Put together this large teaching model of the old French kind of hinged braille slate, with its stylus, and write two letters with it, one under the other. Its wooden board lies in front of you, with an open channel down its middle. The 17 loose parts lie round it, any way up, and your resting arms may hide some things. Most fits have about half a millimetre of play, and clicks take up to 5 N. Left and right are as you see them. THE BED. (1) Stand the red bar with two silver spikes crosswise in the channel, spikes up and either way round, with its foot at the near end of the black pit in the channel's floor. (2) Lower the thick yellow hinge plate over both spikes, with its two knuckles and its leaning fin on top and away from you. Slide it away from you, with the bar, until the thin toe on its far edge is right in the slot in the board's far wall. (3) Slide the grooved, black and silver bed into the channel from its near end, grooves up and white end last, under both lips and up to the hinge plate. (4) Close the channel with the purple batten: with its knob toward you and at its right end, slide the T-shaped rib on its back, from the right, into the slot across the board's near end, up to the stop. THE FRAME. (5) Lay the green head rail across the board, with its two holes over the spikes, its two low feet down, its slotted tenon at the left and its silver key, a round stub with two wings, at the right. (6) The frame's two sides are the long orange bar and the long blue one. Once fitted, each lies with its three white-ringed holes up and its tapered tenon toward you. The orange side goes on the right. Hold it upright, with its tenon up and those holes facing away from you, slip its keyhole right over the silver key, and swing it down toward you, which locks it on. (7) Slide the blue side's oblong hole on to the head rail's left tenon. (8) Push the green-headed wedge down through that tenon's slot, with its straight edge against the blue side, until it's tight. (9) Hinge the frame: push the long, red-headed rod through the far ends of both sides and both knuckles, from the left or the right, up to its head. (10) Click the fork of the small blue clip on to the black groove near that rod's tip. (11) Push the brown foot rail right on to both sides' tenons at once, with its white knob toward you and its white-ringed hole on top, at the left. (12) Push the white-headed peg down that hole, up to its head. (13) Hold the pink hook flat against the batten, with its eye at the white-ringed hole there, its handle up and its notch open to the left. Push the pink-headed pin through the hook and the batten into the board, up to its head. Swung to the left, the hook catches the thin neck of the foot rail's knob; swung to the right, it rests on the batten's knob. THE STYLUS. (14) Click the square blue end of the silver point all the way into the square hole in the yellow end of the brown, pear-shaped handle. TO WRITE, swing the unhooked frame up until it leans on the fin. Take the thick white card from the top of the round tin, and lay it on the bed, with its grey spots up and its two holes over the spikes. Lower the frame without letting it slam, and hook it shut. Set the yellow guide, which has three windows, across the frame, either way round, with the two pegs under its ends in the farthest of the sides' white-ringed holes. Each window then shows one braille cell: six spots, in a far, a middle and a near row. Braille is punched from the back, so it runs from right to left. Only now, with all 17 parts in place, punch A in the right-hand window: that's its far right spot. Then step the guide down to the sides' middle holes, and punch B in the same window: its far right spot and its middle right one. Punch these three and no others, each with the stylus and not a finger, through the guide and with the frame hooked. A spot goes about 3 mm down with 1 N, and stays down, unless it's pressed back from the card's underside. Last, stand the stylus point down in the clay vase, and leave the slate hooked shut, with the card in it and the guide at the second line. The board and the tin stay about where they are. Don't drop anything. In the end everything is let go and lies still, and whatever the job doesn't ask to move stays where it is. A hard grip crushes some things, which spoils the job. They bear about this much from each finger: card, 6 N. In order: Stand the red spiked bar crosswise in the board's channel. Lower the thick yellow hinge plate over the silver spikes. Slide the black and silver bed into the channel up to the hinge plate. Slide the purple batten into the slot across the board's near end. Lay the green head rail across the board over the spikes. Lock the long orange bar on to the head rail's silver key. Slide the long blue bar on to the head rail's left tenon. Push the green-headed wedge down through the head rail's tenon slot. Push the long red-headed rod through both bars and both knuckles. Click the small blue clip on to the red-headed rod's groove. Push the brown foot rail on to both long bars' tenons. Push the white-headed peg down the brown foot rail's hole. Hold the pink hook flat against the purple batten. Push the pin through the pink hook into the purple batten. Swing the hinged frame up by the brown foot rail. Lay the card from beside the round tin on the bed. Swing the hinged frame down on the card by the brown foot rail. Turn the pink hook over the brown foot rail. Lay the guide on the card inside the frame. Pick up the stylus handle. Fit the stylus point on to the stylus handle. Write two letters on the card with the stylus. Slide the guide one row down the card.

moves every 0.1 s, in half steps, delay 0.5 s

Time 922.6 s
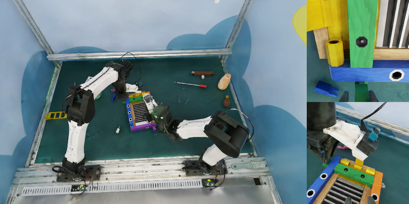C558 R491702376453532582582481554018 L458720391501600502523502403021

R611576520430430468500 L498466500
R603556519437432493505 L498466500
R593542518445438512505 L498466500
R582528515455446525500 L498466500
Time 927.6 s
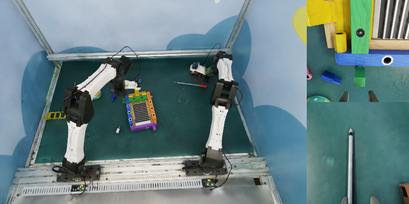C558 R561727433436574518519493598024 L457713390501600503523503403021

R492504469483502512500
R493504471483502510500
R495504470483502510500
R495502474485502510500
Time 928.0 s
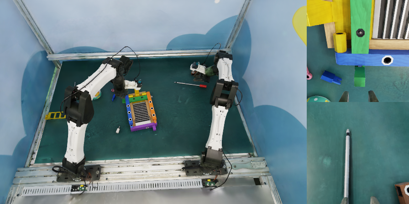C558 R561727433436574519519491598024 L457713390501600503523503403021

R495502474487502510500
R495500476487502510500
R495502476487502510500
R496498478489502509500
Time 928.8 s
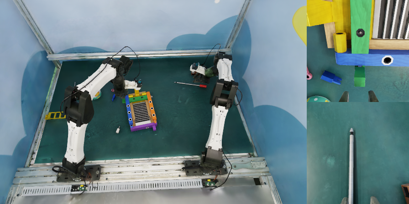C558 R560728432435574517519494598024 L457713390501600503523503403021

R496494480491500507500
R496492486493500507500
R497492490494500505500
R498492496
R498494498
hold
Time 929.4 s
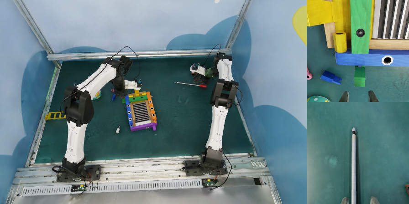C558 R560729431434574516519496598024 L457713390501600503523503403021

hold
hold
R492506499
R488512501
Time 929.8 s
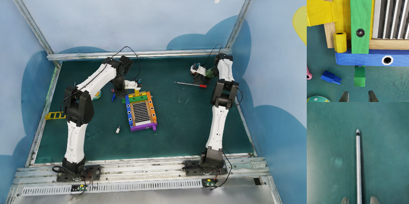C558 R560728429433573514520499598024 L457713390501600503523503403021

R482524502500498500500
R478532504
R483524506
R479518510
R477514513
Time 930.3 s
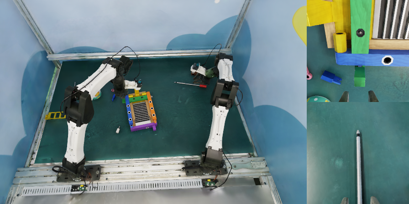C558 R560727429433572514520500598024 L457713390501600503523503403021

R477514509
R479514508
R481516508
R481514508
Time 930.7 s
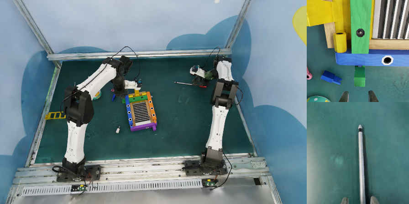C558 R559732429432572513520501598024 L457713390501600503523503403021

R483512506
R482512504
R483508506
R484508504
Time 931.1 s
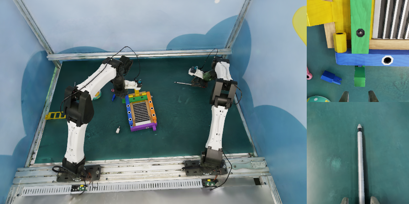C558 R558735429432572513520501598024 L457713390501600503523503403021

R484506502
R484504502
R486502502
R486502502
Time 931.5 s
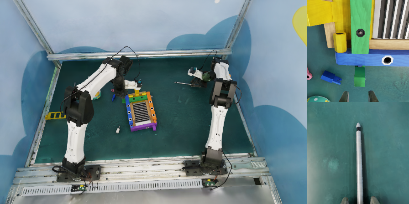C558 R557736430432572514520500598024 L457713390501600503523503403021

R486502502
R486502502
R486502502
R486502502
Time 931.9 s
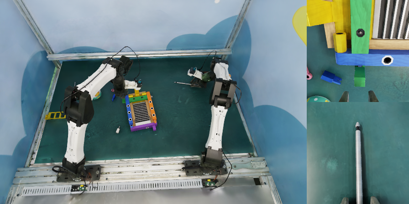C558 R557737430432572514520500598024 L457713390501600503523503403021

R486502502
R486502502
R486502502
R486502502
R486502502
R488502501
R490500501
R492500501
R492500501
R492502501
R492500501
R492502501
R494502501
R494500501
R494500501
R494502501
R498500500
R500500500
R494500501
R488502499500498500500
R488500499
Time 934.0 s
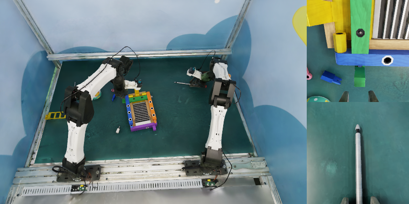C558 R556737430432572514520500598024 L457713390501600503523503403021

R490500499
R492500499
R494500501
R494502501
R496502500
R496500500
R494500501
R494500501
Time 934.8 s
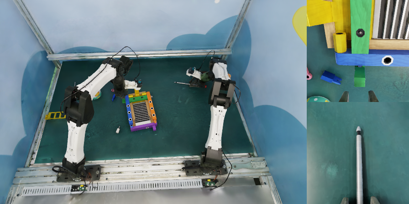C558 R555737430432572513519500598024 L457713390501600503523503403021

R496500500
R496502500
R494500501
R494500501
R496500500
R496502500
R496502500
R494500501
R496500500
R496500500
R496500500
R496500500
R496500500
R494500501
R496500500
R496500500
hold
R500500500500500500492
R500500500500500500492
R498500500500500500487
R498500500500500500489
R498500500500500500492
R500502500500500498494
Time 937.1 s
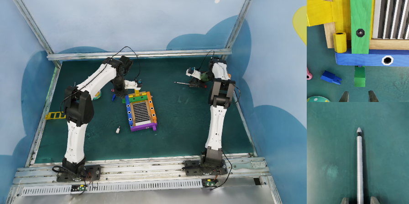C558 R555737430432572513519500598022 L457713390501600503523503403021

R500502500500500498495
R500502500500500498495
hold
hold
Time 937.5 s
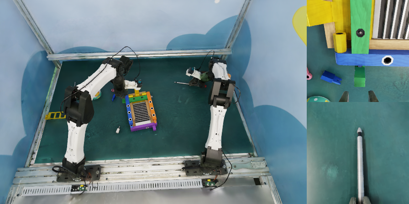C558 R555737430432572513519500598007 L457713390501600503523503403021

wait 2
R500492504504500498495 L496498498502496498500
R501482510506500497495 L490494497504492496500
R497472508506498497495 L474486485507482491500
R491462505506496497495 L459472474511472487500
R462456488502488500495 L447446462520458478500
R436452471500480500495 L443424460527450471500
R400444451500468502495 L442420452530442466500
R374434436502458502495 L444426448530438464500
R367432426504454504495 L449430441528438463500
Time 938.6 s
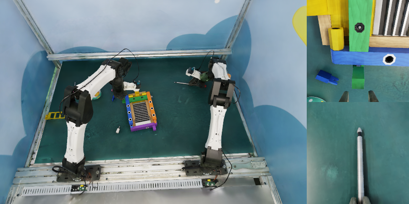C558 R554737430432572513519499598006 L454716388500600501527501404021

R373436422506454503495 L453432437526438463500
R408450432505462506495 L461436442524442463500
R437460445505470506495 L468442445522448465500
R472472469505482506495 L481458456517460470500
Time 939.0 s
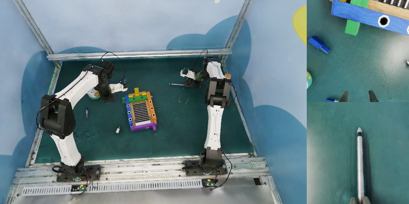C558 R543735426431572504508503600006 L442708379508599511550506414021

R496480480503490506495 L490472463509470477500
R503480492505494506495 L502486482506482483500
R499480494502496504495 L505494491503490488500
R497478494 L508498495501494492500
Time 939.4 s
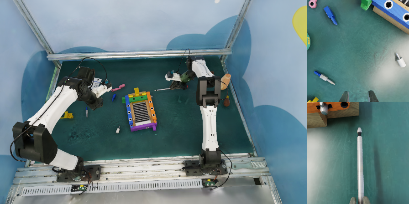C558 R521729414431572488484502599006 L431698367516595526575506434021

R498476496 L506498497503496494500
R500476496 L506498497503498494500
R500476496 L506498497503498494500
R500476496 L506496497503498494500
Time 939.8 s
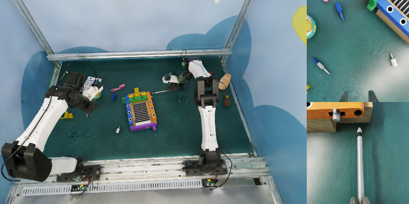C558 R519730411432571484479502598006 L428694362520592534584502445021

R500476496 L506496497504498496500
R500476496 L506496497504498496500
R500478496 L506496497504498496500
R500480498 L506498497504498496500
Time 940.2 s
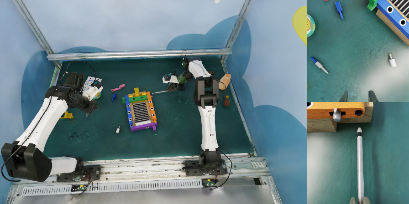C558 R519730411432571484479502598006 L428694362520592533585501447021

R500484496 L506498497504500496500
R500486496 L506496499504500496500
R500486498 L506494499506500495500
R500486498 L506494499506500495500
R500486498 L506494499506500495500
R500486498 L506494501506500495500
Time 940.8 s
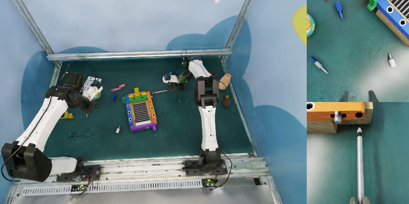C558 R518729411432571484479501598006 L428694361520592533585500447021

R500486498 L506494501506500495500
R500486498 L504494504
R500486498 L504494504
R500486498 L504496504
R500490500 L502496504
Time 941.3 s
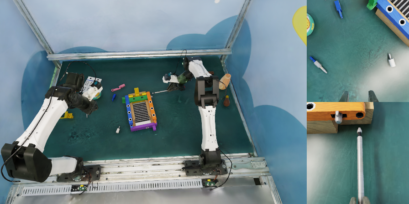C558 R519729410432571484479501598006 L428694361521592533585500447021

R500494500 L502496504
L505494506
L503494506
L503494506
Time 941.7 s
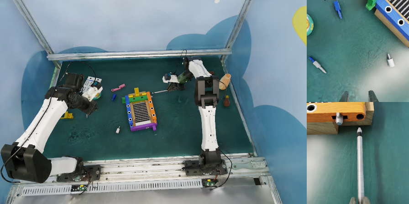C558 R518728410431571484478501598006 L429694361521592533585500447021

L503494506
L503494506
L503494506
L502496504
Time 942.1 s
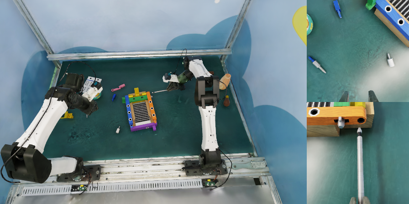C558 R518727410431570484478501598006 L429694361521592533585499447021

L502496504
hold
R498500502
R496500500
R492500501
R488500501
R488500499
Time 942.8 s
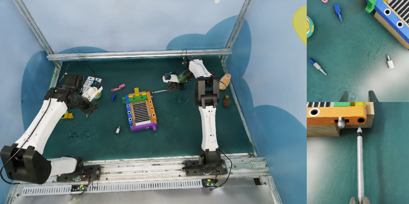C558 R518727410431570484478501598006 L429694361522591535585500447021

R486498500
R488500499
R490500501
R492500501
R492502501
R492502501
R492502501
R492502501
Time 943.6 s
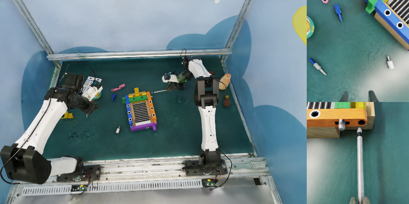C558 R517727410431570484477501597006 L429693361522591535585500447021

R492502501
R494502501
R496502500
hold
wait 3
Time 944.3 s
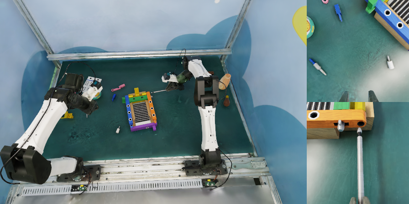C558 R517727410431571484478501597006 L429693361522591535585500447021

R498500500
R496500498
R494500499
R492500499502502502495
R490500499
R490498499
R490498503
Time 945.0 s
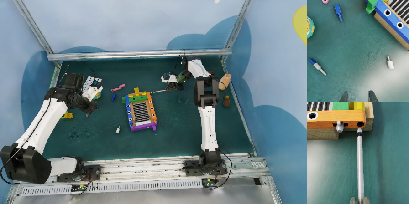C558 R516727410431571484478501598006 L429693361522591535585500447021

R492500503
R494502503
hold
hold
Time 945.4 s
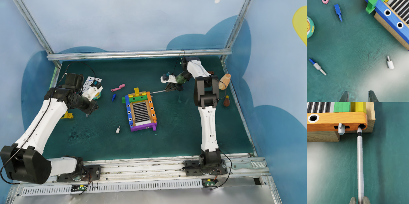C558 R515727409431570484479501598006 L429693361522591535585500447021

hold
hold
R494500499
R489498495498498502495
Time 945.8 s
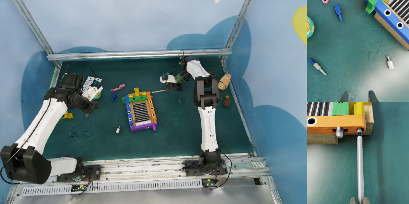C558 R514727409430570485479500598006 L429693361522591535585500447021

R487498495
R485496496
R481498496
R481498496
R481498496
R481496496
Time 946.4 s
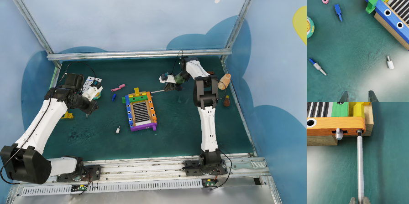C558 R513727409430570485479500598006 L429693361522591535585500447021

R484496498
R484496498
R482496498
R483496496
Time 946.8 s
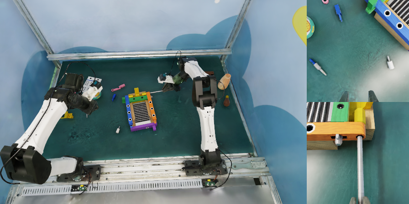C558 R511727408430570484478500598006 L429693361522591535585500447021

R481496496
R481494496
R482494498
R482496498
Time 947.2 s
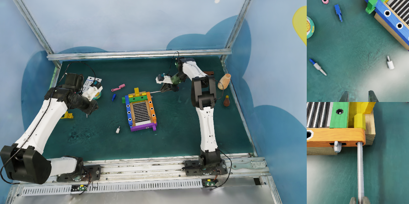C558 R508727408430570484478500598006 L429693361522591535585500447021

R481496496
R482496498
R482494498
R482494498
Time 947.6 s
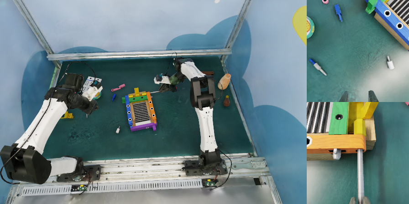C558 R505727407430570484478500598006 L429693361522591535585500447021

R482496498
R482494498
R482494498
R484494498
